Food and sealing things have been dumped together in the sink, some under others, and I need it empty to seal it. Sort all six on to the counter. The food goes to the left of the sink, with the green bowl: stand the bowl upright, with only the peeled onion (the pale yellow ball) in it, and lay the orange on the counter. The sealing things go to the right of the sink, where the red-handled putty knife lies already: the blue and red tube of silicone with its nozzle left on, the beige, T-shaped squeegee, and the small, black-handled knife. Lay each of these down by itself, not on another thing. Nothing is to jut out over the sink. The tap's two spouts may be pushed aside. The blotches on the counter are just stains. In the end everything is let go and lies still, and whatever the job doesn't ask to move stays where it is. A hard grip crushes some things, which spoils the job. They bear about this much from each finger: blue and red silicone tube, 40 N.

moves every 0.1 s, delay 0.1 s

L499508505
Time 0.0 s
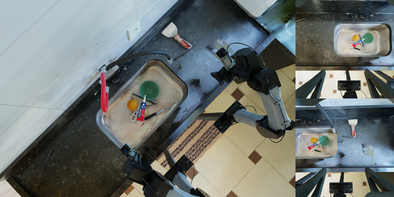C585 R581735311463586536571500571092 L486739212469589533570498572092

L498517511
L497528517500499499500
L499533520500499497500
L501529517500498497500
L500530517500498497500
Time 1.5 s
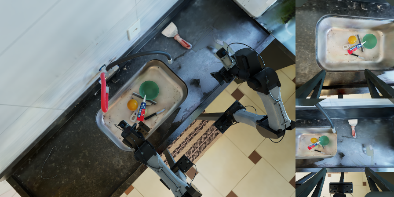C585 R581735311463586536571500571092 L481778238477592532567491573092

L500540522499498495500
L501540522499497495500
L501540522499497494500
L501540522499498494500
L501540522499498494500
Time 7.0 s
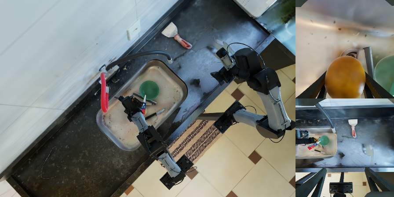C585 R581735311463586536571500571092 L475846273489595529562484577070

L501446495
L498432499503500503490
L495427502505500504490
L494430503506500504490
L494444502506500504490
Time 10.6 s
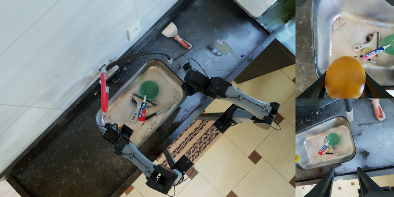C585 R547765294472594521587515548055 L462803227490598518558491581069

R477519491494513501500 L494498466495501497490
R471525488492514500500 L490496460494501497490
R478518491494511500500 L488495470496500500490
R475513491495511502500 L486493473497501501490
R470511490495512503500 L487493469496501500490
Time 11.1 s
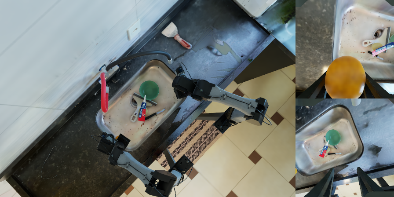C585 R540775290478596517593515534055 L460801215494599512557494582069

R463516488493513503500 L485492462495501500490
R471510492495511503500 L487495471496501501490
R470508491495511504500 L488497471496501500490
R466508489494512505500 L488497467495501499490
R460514485493513504500 L484497460495501499490
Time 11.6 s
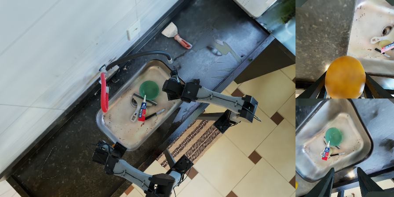C585 R531784286482597513597515520055 L455798202495600508557497582069

R470510488494510503500 L487500470496501499490
R469510488494510503500 L489505470495501497490
R465510488494511504500 L489509467495501496490
R460516485493512503500 L486511460494501495490
R470512487494509503500 L490514468495501495490
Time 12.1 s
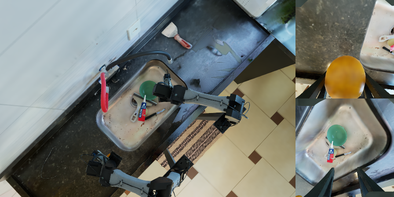C585 R520793282486599508599514506055 L449793188492600504556501583069

R470512487494509503500 L490517469496501495490
R465512487494510503500 L489519467497502495490
R460517484494511502500 L486520460497501495490
R471514486495508501500 L492519470497501494490
R473515485494508501500 L494523477498502494490
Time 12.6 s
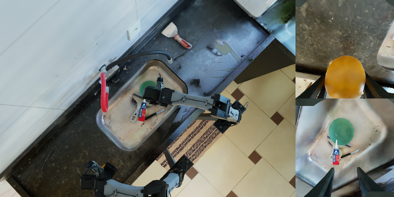C585 R510802277487599503599513494055 L443795174492600500555504584069

R470513486495508502500 L495525482499502495490
R469515486495508502500 L495527484500502495490
R474516485495507500500 L495526483500500495490
R478513487496506501500 L497523489500500496490
R480509490497504502500 L497522495500501497490
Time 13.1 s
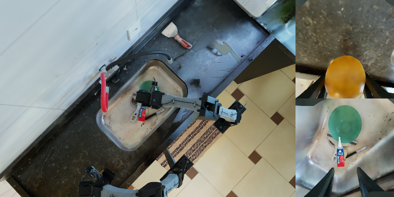C585 R501809273489599500598511485055 L441799168494600499556504583069

R484506491497503502500 L499521497500501496490
R485505492498502502500 L502522497500500495490
R487504493 L503523497500500495490
R488504492498501501500 L503522497500499495490
R488504492 L504523497500499494490
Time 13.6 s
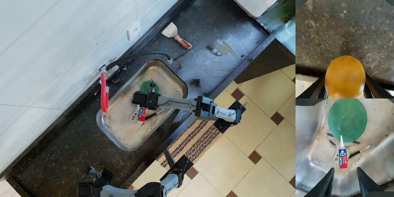C585 R498813272489599500598511482055 L439799168492600499557506582069

R487504493 L505524496500499494490
R489504493 L505524496500499494490
R491501494 L505522496500499494490
R492499494 L507522497500499494490
R492498494 L506522497500499494490
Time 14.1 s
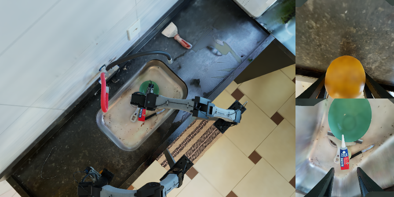C585 R496815272489599500598511481055 L439800168492600499557506582069

R493498494 L507522497500499494490
R494499494 L507519498500499494490
R494499495 L506512499500500496490
R495499496 L504505500
R497499497 L502502500
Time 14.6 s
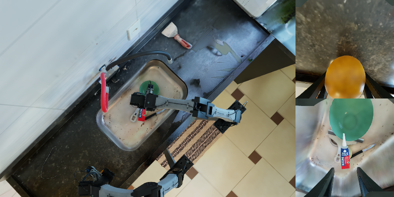C585 R495814271488599499598512482055 L441805167497600499557503582069

R499499499
R499500500
hold
hold
hold
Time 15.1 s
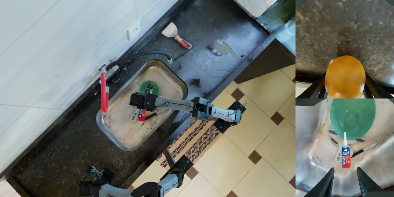C585 R494814270488599498598512482055 L441805167497600499557503582069

hold
R499515499502499499500 L500500500500500500524
R498529497505498499500 L500499500500500500524
R499527497504498499500 L501499500500500500519
R504534498504498497500 L501495500
R505540502505499496500 L501490500
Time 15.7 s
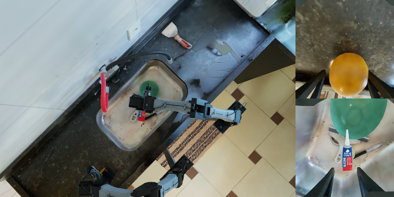C585 R492820268486599499598514484055 L441805167497600499557503582091

R505545504506499496500 L500487500
R509543504505500495500 L498472500
R508535503504500496500 L494457500500500503500
R507522504503500497500 L490461500500500505500
R507515505503500497500 L489458500500500507500
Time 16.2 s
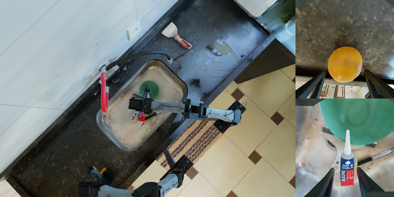C585 R491834268487599501598513485055 L442799167501600499557500582091

R506511505503500498500 L493454500500500506500
R505509505503500498500 L493455500500500506500
R505508505503500498500 L491460500500500508500
R506507505503500498500 L493470500500500507500
R505506505503500499500 L495476500500500506500
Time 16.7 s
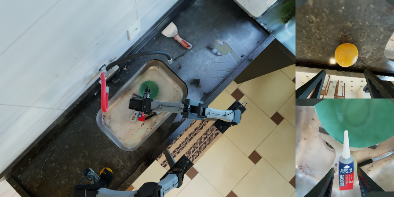C585 R492835268488599501598512485055 L442791167502600499557500582091

R504505505503500499500 L495478500500500506500
R505505505503500499500 L495479500500500506500
R506505504502500498495 L495480500500500506500
R505503503502500498495 L496480500500500506500
R502501502501500499490 L496483500500500505500
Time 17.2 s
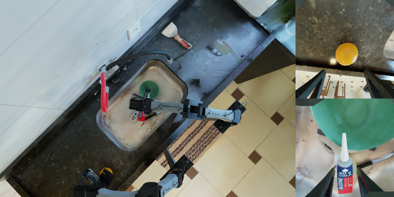C585 R492836269489599503598511485051 L441788167499600499557501582091

R502501501501500500490 L498488500500499503500
R502501500500500500490 L499495500
R501499500500500500490
R498496500500500501490
R497496500500500501490
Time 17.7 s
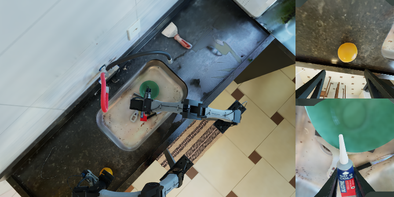C585 R493838269490599504598510485033 L441785167497600499557503582091

R497496500500499501490
R497496500500500501490
R497496500500500501490
R497496500500500501495 L500502500
R497496500500500501495 L500502500
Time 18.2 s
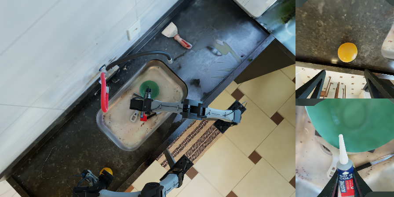C585 R493838269490599504598510485030 L441785167497600499557503582091

R497490500500500501495 L500502500
R497484500500500501505 L500502500
R496471500 L500502500
R494458500500500503500
R491446500500500505500 L500502500
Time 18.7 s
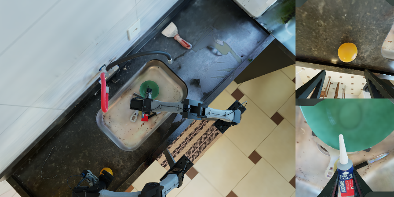C585 R497836269496600503599504485030 L441785167497600499557503582091

R486438501501500508500
R484437501501500510500
R486452501501500509500
R489461500500500507500
R493466500500500505500
